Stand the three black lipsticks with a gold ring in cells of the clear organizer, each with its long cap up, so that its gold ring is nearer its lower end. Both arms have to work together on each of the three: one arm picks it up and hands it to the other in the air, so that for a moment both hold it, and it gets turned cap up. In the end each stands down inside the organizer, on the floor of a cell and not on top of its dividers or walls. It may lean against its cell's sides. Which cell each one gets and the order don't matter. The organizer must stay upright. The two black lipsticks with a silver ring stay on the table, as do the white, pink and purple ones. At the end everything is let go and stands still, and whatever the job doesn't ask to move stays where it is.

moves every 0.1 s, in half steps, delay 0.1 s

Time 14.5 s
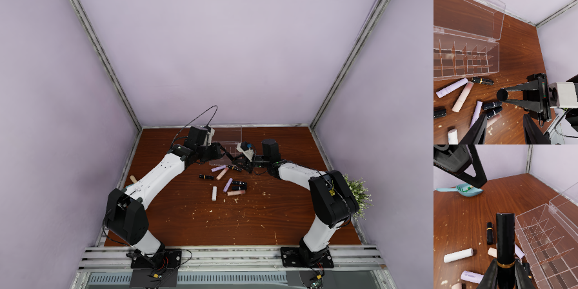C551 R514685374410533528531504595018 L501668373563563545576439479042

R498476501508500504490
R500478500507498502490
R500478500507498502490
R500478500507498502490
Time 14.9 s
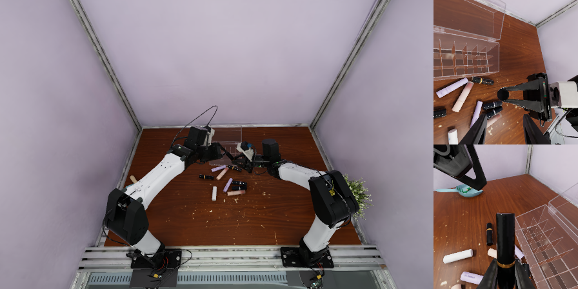C551 R514685374410533528531504595018 L501668373563563545576439479042

R500480500507500502490
R500480500507500502490
R500480500507500502490
R500490500504500501490 L508510506
R500500500500500500490 L516520511497500499500
L522528516
L525532517495502497500
L519518513
L517512513
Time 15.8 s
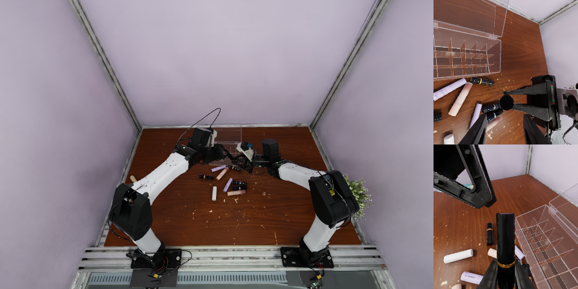C551 R514685374410533528530504595018 L504673375563565543577438481042

L518506511
L519504513
L516506511
L515504512
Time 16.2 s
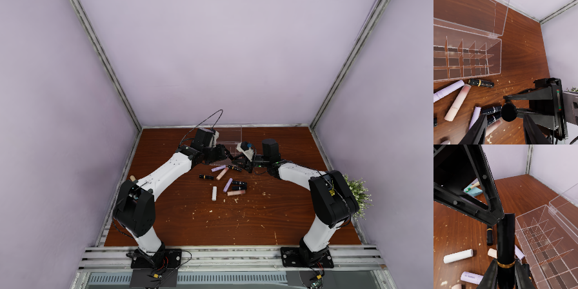C551 R514685374410533528530504595018 L506677377563565542576438481042

L513500513
L515500512
L515498512
L512494511
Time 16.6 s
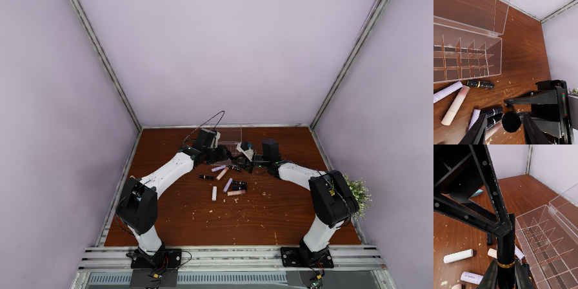C551 R514685374410533528530504595018 L507678377563565542576438481042

L507490508
L505486509
L505484509
L504486507
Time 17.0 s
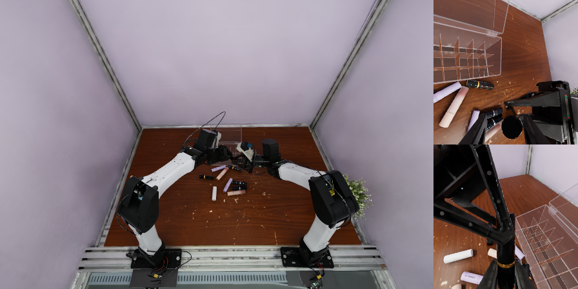C551 R514685374410533528530504595018 L508679378564565542576438481042

L504486507
L504486507
L504486507
L504486507
L504486507
L504486507
L503490503
L501494502
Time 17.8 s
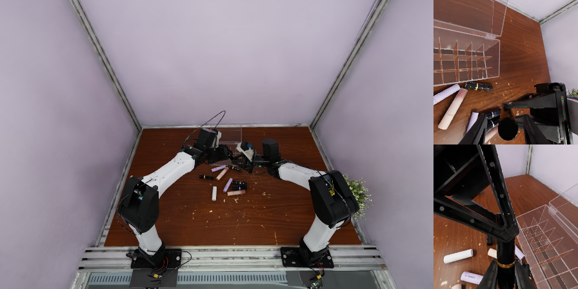C551 R514685374410533528530504595018 L509678378564564543576437481042

hold
hold
L500500500500500500460
L500500500500500500460
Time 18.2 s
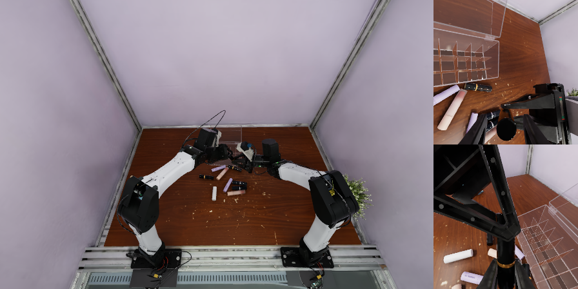C551 R514685374410533528530504595018 L509678378564564543575437480031

L500500500500500500481
L498500501500500500483
L498500501500500500483
L498500501500500500483
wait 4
R500500500500500500523
R500500500500500500523
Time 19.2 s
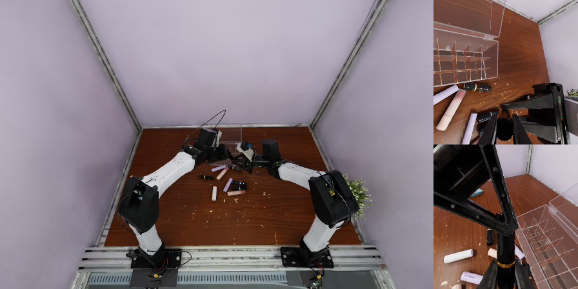C551 R514685374410533528530504595020 L509677378564563543575437480018

R500500500500500500519
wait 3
R519492494 L487496506501500502490
R538484487 L477492512501500504490
R558466477504500499500 L469492521506500517490
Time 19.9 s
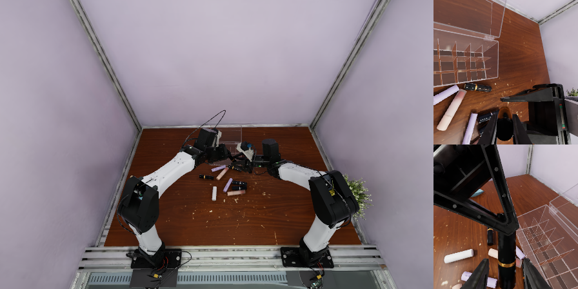C551 R514685374409532527530504595040 L509677379564564543575437480018

R571454472508500497500 L464492531510498530490
R556460473508498497500 L471500527508498531490
R551462468508494497500 L470512523508498535490
R549466465505494496500 L466522520504498539490
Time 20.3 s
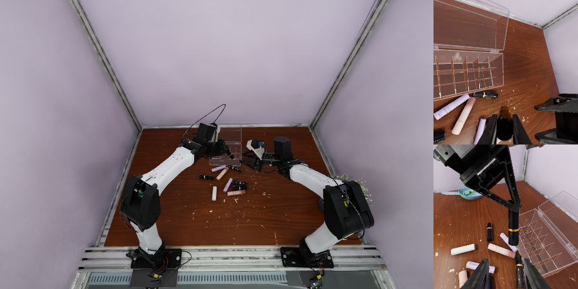C551 R524674371409529530531497595040 L505674384557567548582447477018

R553464463504496494500 L467522522504498539490
R554452461507496496500 L468520525507498540490
R552446460509494495500 L468518525508498542490
R549444463509494495500 L470518525508498542490
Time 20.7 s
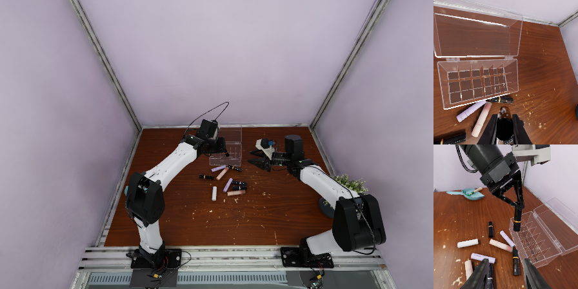C551 R532668367410529532531492595040 L502675389546572552589461477018

R549436465509494497500 L470520525508496542490
R549436463509494497500 L472522522508498542490
R547440463508494497500 L473522520507498540490
R530460471503494497500 L477518514504498530490
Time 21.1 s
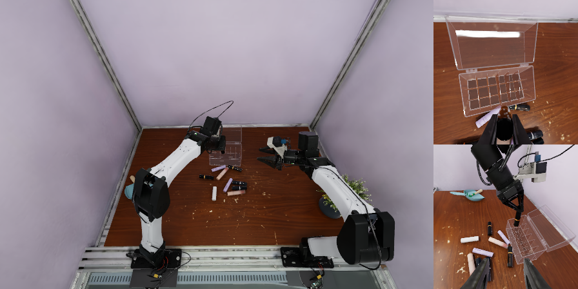C551 R540657363410527533530484594040 L499677394532576556595478476018

R514482478 L477524518506498532490
R503500484496496499500 L478526522507498534490
R503504491 L482526521506498532490
R504500494 L485526518503498522490
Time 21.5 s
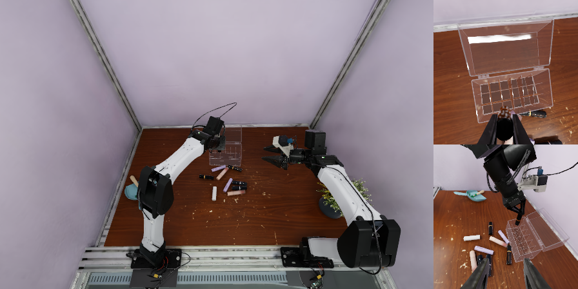C551 R542653360409527532528482594040 L497680398521577560597492477018

R504500494 L487524513501498515490
R504500494 L489522510501500508490
R504500494 L491520511500500506490
R504500494 L494514508
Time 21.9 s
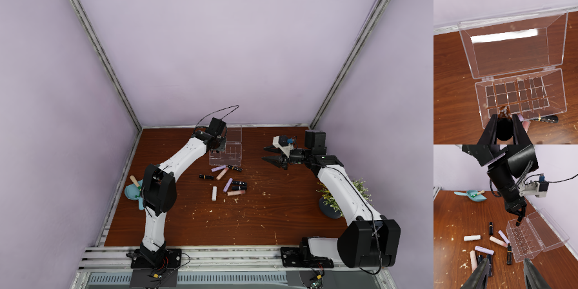C551 R542653360409527532528483594040 L496683399516578560597498476018

R503500497 L496520508
L496524508
L495526510
L494524508
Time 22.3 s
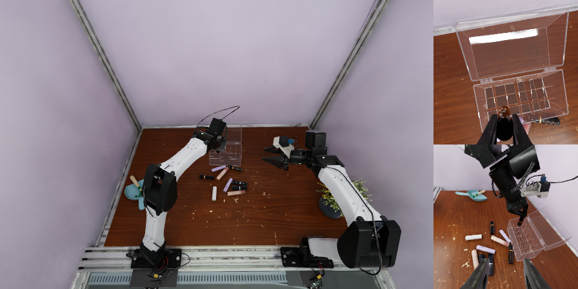C551 R543653359409528532528484595040 L497684400516578560597498476018

L491522505
L490520501
L490518501
L489520499
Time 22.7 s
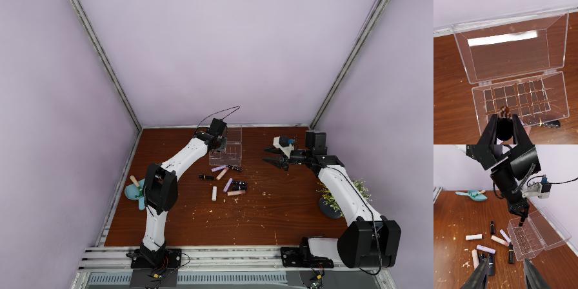C551 R543654359409528531528484595040 L497684401517577561597498476018

L489520499
L489520499
L489520499497498505490
L489520499497498505490
L489520499497498505490
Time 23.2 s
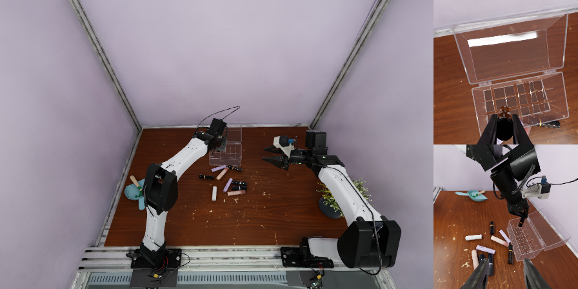C551 R543653359409528532528483595040 L497684401517577561597498476018

L489522497497498505490
L489522497496498506490
L489518497497498505490
L491514499
L491512499
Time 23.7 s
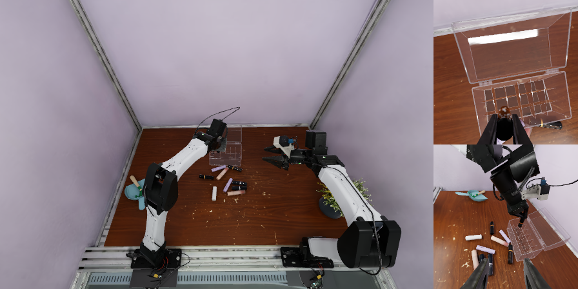C551 R543653359409528532528483595040 L497685401516577561597499476018

L491512499
L493512498
L493512498
L493512498
L493512498
L493512498
L493510498
L496508499
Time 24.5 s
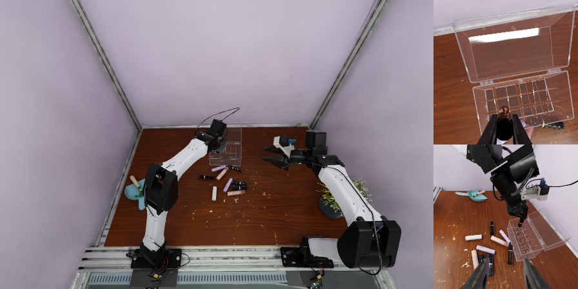C551 R543653359409528532528483595040 L496686401515578561597500476018

L496504499
L496504499
L496504499
L496502501
hold
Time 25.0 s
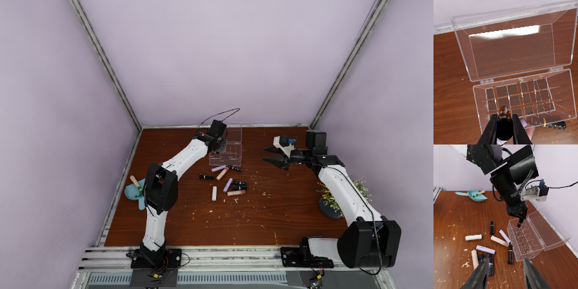C551 R543653359409528532528483595040 L496687401515578561597500476018

hold
L497504503
L496506506
L496510506
L496514506
L496516506
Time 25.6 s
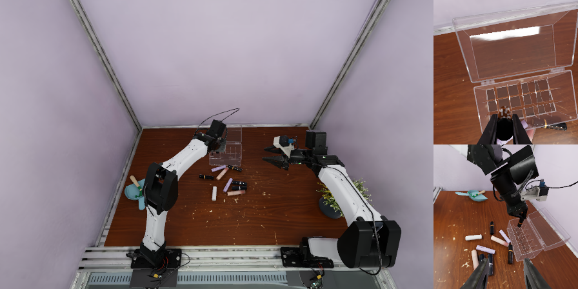C551 R543653359409528532528483595040 L496687402514578561597500476018

L498516507
L498516507
L498516507
L497516505
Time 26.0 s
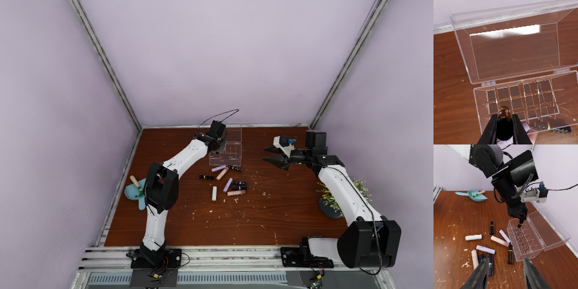C551 R543653359409528532528483595040 L495689402514578561597501477018

L499516503
L500516500
L500518500
L501518502
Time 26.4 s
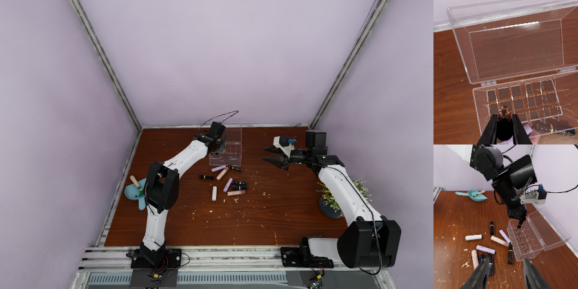C551 R543653359409528532528484595040 L495691403514578561597501477018

L503518501
L503516501
L503518501
L501520502
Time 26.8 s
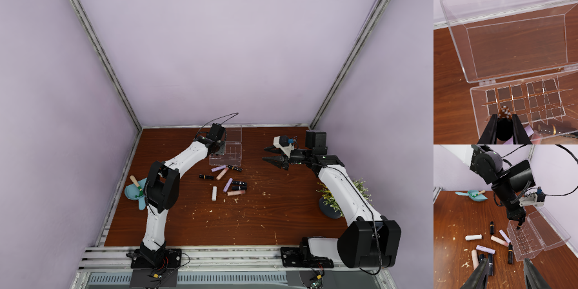C551 R543653359409528532528484595040 L495694403514578561597501477018

L501520502
L501520502
L501520502
L501518502
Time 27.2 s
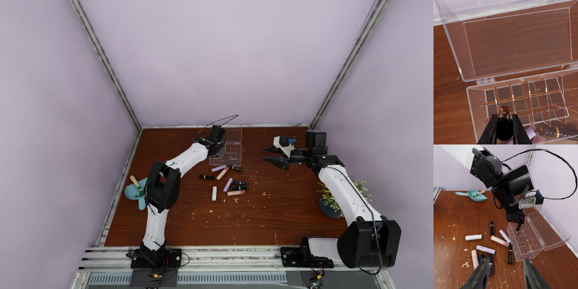C551 R543653359409528532528484595040 L495696402514578561597501477018

L499518503
L499518503
L499520503
L501520502
